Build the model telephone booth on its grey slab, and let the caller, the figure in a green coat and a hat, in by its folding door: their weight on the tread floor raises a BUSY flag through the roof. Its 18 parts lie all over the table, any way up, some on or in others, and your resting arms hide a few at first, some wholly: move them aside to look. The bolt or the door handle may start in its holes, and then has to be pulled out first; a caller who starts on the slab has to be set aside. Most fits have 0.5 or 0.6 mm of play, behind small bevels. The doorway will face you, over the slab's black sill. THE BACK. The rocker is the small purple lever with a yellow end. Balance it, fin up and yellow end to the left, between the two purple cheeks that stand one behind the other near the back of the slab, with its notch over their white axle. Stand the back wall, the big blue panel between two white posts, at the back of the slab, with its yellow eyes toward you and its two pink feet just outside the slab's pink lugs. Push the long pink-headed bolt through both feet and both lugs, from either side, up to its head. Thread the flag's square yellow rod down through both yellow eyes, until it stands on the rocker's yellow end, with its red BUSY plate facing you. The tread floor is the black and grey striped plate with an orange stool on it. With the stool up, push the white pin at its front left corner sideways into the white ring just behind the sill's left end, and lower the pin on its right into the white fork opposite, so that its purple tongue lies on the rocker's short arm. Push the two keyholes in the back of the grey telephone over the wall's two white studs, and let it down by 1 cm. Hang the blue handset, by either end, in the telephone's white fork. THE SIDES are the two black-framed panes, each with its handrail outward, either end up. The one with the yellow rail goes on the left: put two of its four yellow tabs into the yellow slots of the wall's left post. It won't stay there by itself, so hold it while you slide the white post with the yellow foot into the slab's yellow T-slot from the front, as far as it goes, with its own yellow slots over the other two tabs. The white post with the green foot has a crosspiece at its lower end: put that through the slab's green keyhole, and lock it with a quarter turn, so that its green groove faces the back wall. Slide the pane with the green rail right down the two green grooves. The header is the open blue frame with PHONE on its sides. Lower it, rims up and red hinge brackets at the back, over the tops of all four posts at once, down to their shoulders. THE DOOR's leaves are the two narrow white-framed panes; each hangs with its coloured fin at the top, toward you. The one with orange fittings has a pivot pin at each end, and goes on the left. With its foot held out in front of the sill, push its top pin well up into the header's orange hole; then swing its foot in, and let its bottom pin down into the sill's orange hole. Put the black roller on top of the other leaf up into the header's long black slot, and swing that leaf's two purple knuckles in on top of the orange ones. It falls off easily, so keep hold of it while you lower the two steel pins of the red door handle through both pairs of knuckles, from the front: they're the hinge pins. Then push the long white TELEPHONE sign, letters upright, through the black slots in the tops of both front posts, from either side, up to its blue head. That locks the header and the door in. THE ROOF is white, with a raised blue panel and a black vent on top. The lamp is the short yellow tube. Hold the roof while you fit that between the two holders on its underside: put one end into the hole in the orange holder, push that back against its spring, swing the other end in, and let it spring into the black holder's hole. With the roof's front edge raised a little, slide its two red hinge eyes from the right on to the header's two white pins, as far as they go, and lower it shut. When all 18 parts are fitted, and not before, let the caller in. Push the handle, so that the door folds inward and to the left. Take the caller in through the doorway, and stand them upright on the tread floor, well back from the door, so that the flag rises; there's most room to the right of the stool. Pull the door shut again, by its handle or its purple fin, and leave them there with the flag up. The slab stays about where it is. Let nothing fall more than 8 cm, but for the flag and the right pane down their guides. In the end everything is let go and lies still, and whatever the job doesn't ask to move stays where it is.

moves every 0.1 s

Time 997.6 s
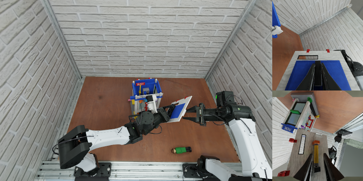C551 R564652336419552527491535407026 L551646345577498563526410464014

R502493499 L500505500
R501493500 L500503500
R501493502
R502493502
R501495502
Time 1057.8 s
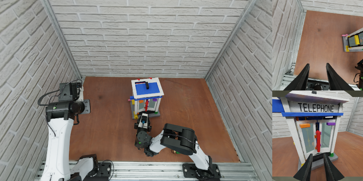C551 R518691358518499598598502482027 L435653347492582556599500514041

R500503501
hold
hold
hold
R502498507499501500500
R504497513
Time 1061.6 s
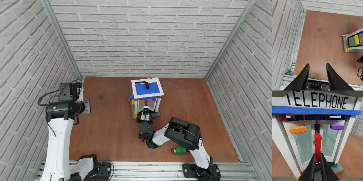C551 R520691370510501599599499490010 L435653347492582556599500514041

R496501503501489500491
R496501502501489500491
R495501502501490500491
R496501502500490499491
R496501502500490499491
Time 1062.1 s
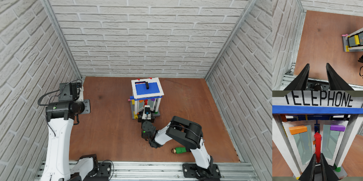C551 R520691371502501600600500498010 L435653347492582556599500514041

R496501503500490499491
R496502505500491499491
R496502506500494499491
R496503507500497499491
R495503507
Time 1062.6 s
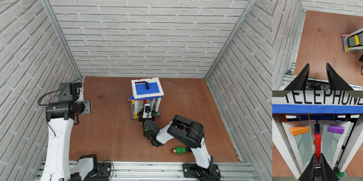C551 R519691373494501600600500506010 L435653347492582556599500514041

R493503508
R494503507
R494503507
R493506506
R495509505
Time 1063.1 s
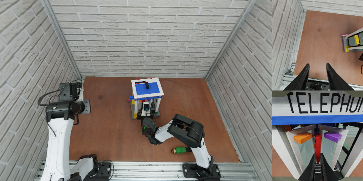C551 R517688376494499600600502506010 L435653347492582556599500514041

R494512505499500497491
R494515505499501496491
R495517504498501496491
R498518503498501495491
R500519501498500495491
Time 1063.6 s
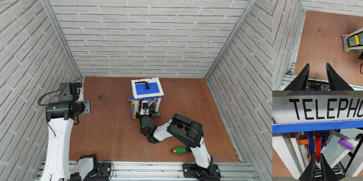C551 R515687377494498600600504506010 L435653347492582556599500514041

R500518501498500495491
R500518501498500495491
R501518501498500495491
R501516501498500496491
R502512500498501496491
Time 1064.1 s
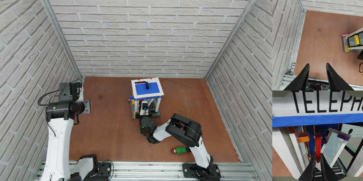C551 R514688377493498600600504507010 L435653347492582556599500514041

R502511500498501495491
R501511499498501495491
R502511499498501495491
R501510499498500496491
R501509499498500496491
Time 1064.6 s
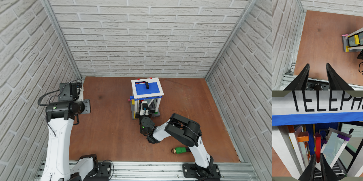C551 R514689377494497600600504506010 L435653347492582556599500514041

R502509499497500496491
R501509499498500496514
R501509499498500496507
R501508499498500497500
R499489500502500504500
R497475501505500510500
